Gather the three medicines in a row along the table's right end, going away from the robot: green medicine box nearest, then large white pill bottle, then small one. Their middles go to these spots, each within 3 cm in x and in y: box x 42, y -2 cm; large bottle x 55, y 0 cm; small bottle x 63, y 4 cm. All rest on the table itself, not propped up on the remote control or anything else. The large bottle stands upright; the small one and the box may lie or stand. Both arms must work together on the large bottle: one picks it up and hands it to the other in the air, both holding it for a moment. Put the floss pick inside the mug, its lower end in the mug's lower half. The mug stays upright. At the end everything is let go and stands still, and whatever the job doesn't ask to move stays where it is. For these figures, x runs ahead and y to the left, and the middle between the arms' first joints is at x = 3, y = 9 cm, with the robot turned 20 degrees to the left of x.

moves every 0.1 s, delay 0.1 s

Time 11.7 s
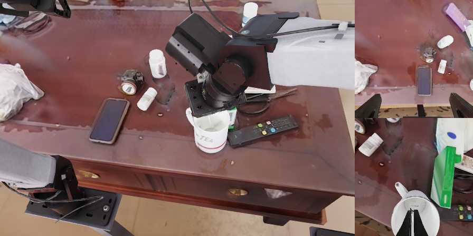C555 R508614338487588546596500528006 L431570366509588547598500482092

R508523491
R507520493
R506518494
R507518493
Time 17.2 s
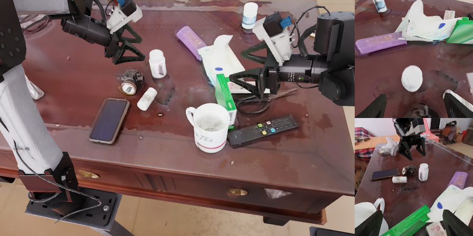C555 R525605358412525541543502590083 L467617392578561513519497402079

R502503502501497501500 L507494504503503496500
R503503503 L507494504502503496500
R503504504 L507494504502503496500
R503504504 L507494504502502496500
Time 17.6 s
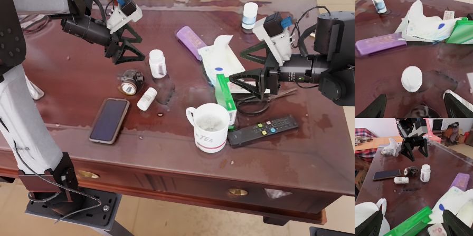C555 R525604357412524540541502591083 L467617392578561513518498402079

R503504503 L507493504502502496500
R503505504 L507493504502502496500
R503505503 L507493503502502496500
R503504504 L507493503502502496500
R503505503 L507493503502502496500
R503505503 L512500505502502496500
R503505503 L517508507502502496500
R503505503 L522520505499502497500
R503505503 L522528502496501497500
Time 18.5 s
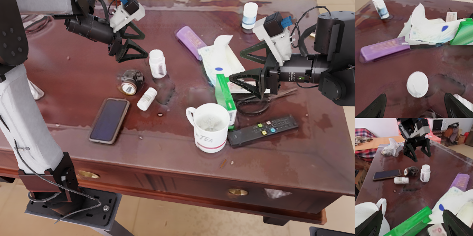C555 R525604357411524540541502591083 L470617396579559516517505402079

R502504503 L517527497493500498500
R501501502 L514525495493499499500
R500498502 L512521496494499499500
R500498502 L510520495495500499500
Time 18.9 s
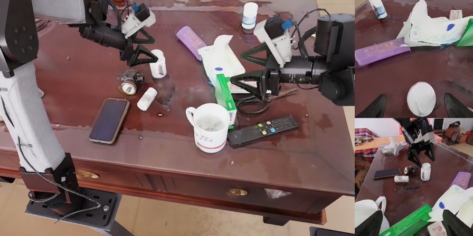C555 R526606357411524538540503592083 L476623397580558516516504401079

R500498502 L508521494494500500500
R500498502 L507519495495499500500
R500498502 L506516495496499500500
R500498502 L500510493495499500500
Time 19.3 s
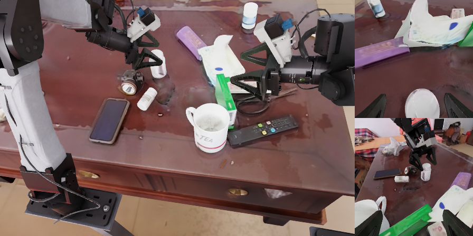C555 R526606357411524538540502592083 L478626397581557515516504401079

R500498502 L493505492495500501500
R500498502 L493504493496500501500
R500498503 L496502497
R500498503 L497501499
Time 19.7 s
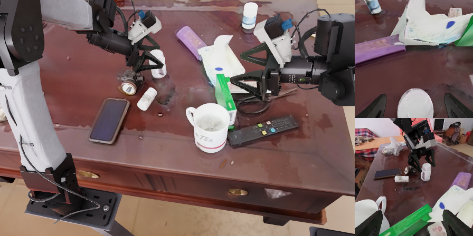C555 R526606357411524538540502592083 L478627395580558513516500401079

R500497502 L497501499
R500496502 L497501499
R500496502 L497501499
R500496502 L497501499
R500496502 L497501499
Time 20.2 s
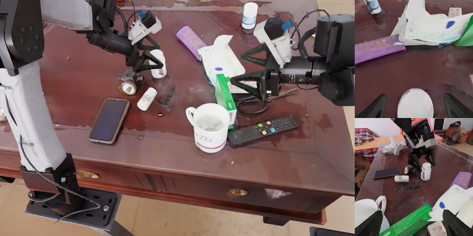C555 R526606358411524538540503592083 L478627395580558512515500401079

R500496502 L497501499
R500496502 L498500500
R500497501
hold
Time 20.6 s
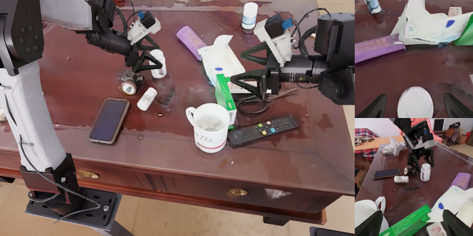C555 R526606358411524538540502592083 L477628395580558512515500401079

hold
hold
L500500500500500499460
L500500500500500499460
L500500500500500499471
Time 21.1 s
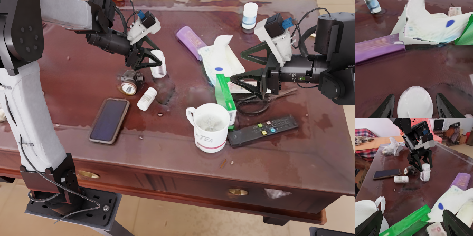C555 R526606358411524538540502592083 L477627395580558512516500401050

L500500499499500500485
L500500499499500500486
L500500500500500500487
hold
L501487503501500499490
L501474507503500499490
L509455500503503499490
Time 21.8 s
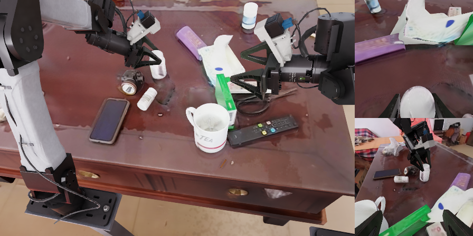C555 R526606358411524538540502592083 L477627394580559511516497401042

L517438495506507499490
L526437489509511498490
L533443485511514497490
L537455478509516497490
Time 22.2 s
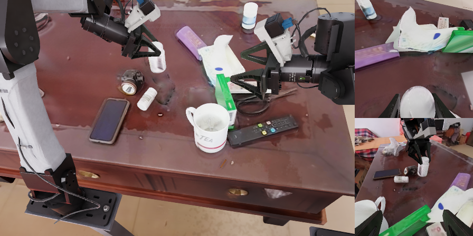C555 R526605358411524538540502592083 L480616391580560505511495401042

L528468484507512497490
L527467484507512497490
L529462481507513496490
L535458477507515496490
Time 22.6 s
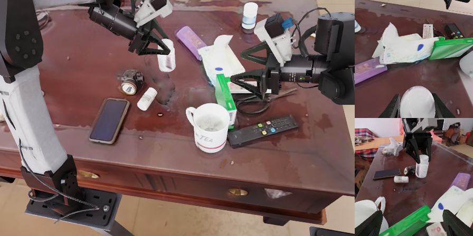C555 R526605358411524538540502592083 L488610384579561494497494400042

L529464483507512495490
L528464483507512495490
L529464479506513496490
L534461474506515495490
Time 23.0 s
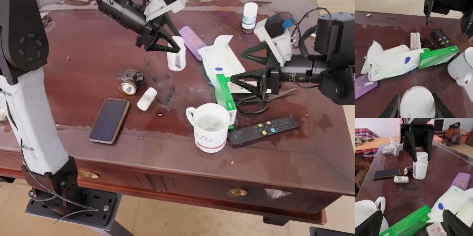C555 R526605358411524538540502592083 L496603377578560484485494401042

L528469481506512495490
L528472481505511495490
L530473479503511496490
L536472475503513496490
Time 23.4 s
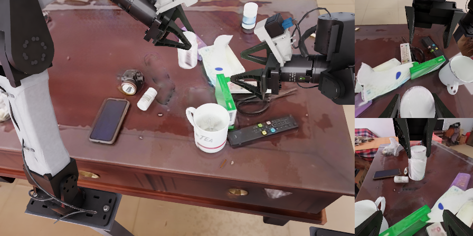C555 R526605358411524538540502592083 L503597371577560478474497403042

L541480475502511496490
L543489477501509497490
L535494481499506498490
L535497486499502498490
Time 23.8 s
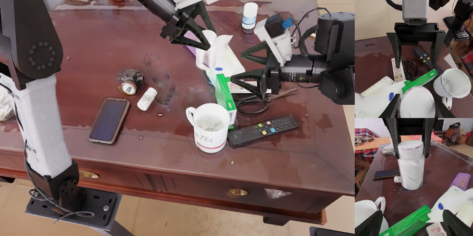C555 R526605358411524538540502592083 L514592363574559469462499407042

L533498489
L531501487
L526506485496499502490
L521509487496499503490
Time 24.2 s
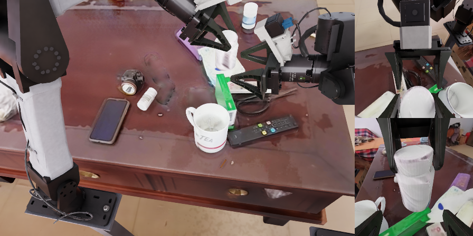C555 R526605358411524538540502592083 L524591360576557470461503408042

L517510490496499503490
L514510492497499503490
L512511493497499502490
L512511493497499502490
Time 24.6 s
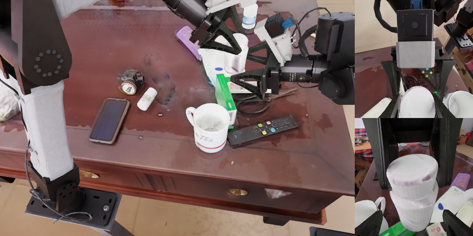C555 R526605358411524538540502592083 L528592358576557470461502408042

L512510492497500502490
L511509492498500502490
L507506494
L504504496
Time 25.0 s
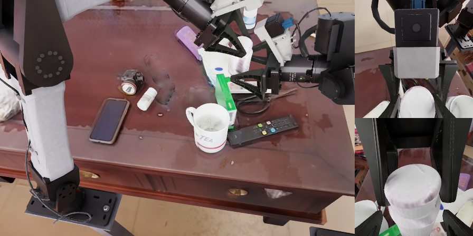C555 R526605358411524538540502592083 L530593357576558469462501408042

L503503497
L503503497
L503503497
L503503497
L503503497
L503503497
L503502497
L503501498
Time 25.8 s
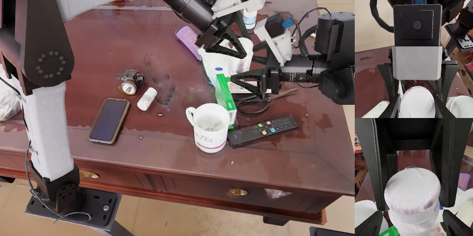C555 R526605358411524538540502592083 L530594357575558469462500408042

L502500498
L502500498
L502499498
L502499498
L502499499
L502499499
L502499499
L502499499
L502498499
R500501500500500500460 L502498499
R500501500500500500460 L502498499
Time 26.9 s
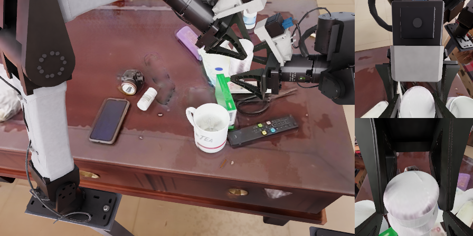C555 R526605358411524538540502592072 L530594356575558469462499407042

R500501500500500500466 L502498499
R500500501500500500482 L502498499
R500501501500500500483 L502499499
R500500500500500500483 L501498499
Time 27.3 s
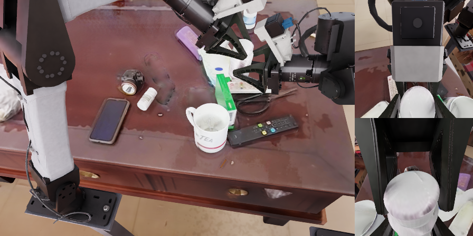C555 R526605358411524538540502592045 L530594356575558469462499407042

R500500500500500500484 L501498499
L502498499
L501498499
L501498499
L502498499
L502498499
L501498499
L501498499500500500523
L501498499500500500523
L501498499500500499514
L501498501
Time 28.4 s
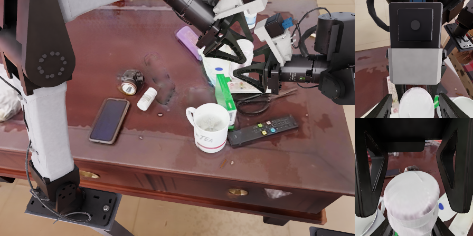C555 R526605358411524538540502592045 L531594356575558468462499408063

hold
L500498501
L491490505
L482482509
R509500497 L472475513502499498500
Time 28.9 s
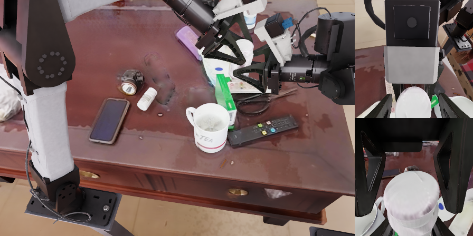C555 R526605358411524538540502592045 L529594354573560466462495408063

R518499494 L465472519504497496500
R524499490 L462473518505496496500
R530504491500502500490 L461474512507492495500
R535512493499504500490 L459474507508490495500
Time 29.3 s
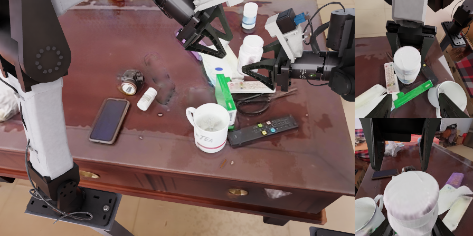C555 R532603359412523541542500591045 L519592359573561469467491406063

R539518495497506500490 L456482501506487497500
R538521500497508500490 L456491502503485500500
R536522504497509500490 L456499503501484502500
R535524508497511500490 L455501504501483503500
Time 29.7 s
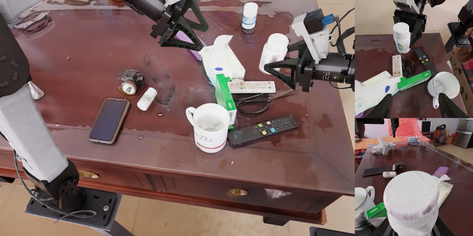C555 R545605361417523550551499586045 L506587360578560481478497402063

R523524503495507500490 L468500504502488502500
R523530504493508501490 L468499503502488502500
R528531508494511501490 L464500503502487502500
R536535512493514501490 L456502504501484503500
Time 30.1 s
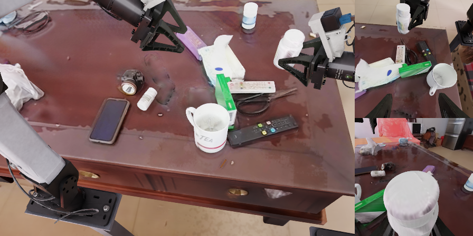C555 R556606366423520560560495580045 L495588360578563492493495400063

R526533506491511501490 L468499503502488502500
R526532507491511502490 L468500502502488502500
R529531510492512502490 L464503501502487502500
R537534513492515502490 L456503502502484503500
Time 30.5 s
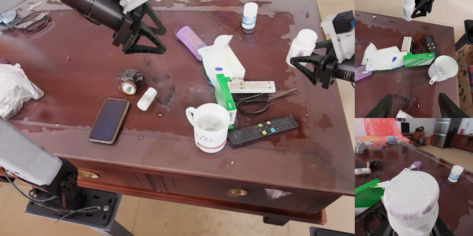C555 R564610370429521567568495573045 L486588361577564501505495400063

R527529508492512502490 L468500501502488502500
R527525510493512502490 L469501500502489502500
R531525513494513502490 L464505499500487503500
R539528517494516502490 L456506499500484504500
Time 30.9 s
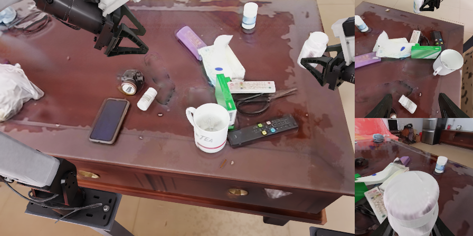C555 R573615374438523575576497564045 L476588362575565511518497402063

R529522513495512502490 L469503499501489503500
R527522513496512502490 L468504498501489503500
R529525515497512502490 L462506498500487503500
R532530516495513502490 L457506498501485503500
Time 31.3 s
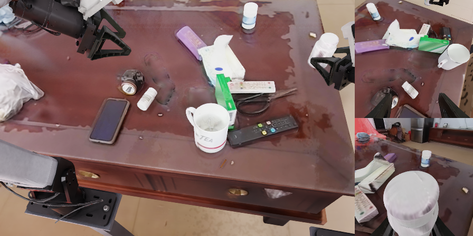C555 R583620378447523582584498555045 L465588362571567521532496405063

R525537510494511502490 L456505498502486504500
R515538506496507502490 L456505498502486504500
R509539502496505502490 L458506498502487505500
R506532500495503503490 L472505497502492504500
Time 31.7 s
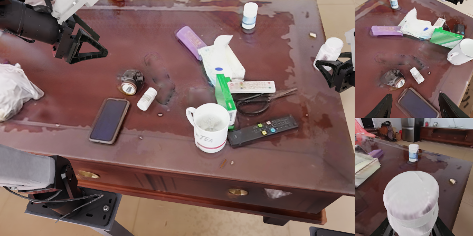C555 R589628382454523586588498547045 L451589363565569533548496413063

R505527499495503502490 L477505496502493504500
R504523499497502502490 L477505496501493503500
R504525499497502502490 L476505495501493503500
R503525498496502502490 L481505496501494503500
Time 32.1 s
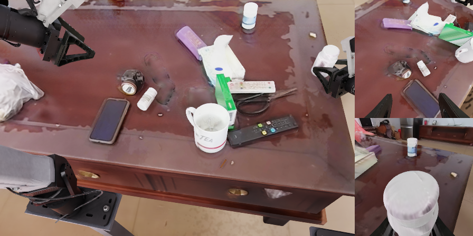C555 R590634382455523586588498547045 L443590363560570539557497418063

R503523498496502502490 L488504495502497503500
R503520498497502502490 L493504495
R503521498496502502490 L495503495
R503519498496502502490 L495503496
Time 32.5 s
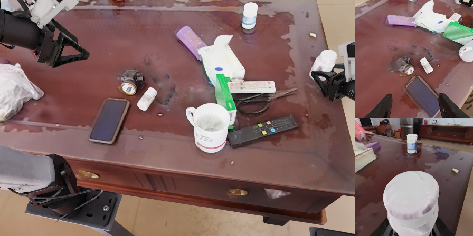C555 R590637382455524586589499547045 L441590363558571540559498419063

R503513498496502502490 L495503496
R503507498497502501490 L495503496
R503504498497502501490 L495503496
R503503498497502501490 L495503496
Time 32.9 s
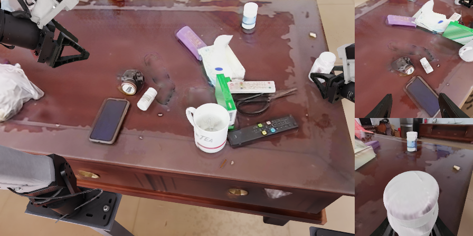C555 R590639382455525586589500546045 L441590363558571541559498419063

R503502499 L497502497
R503502499 L498501498
R503502499
R503502499
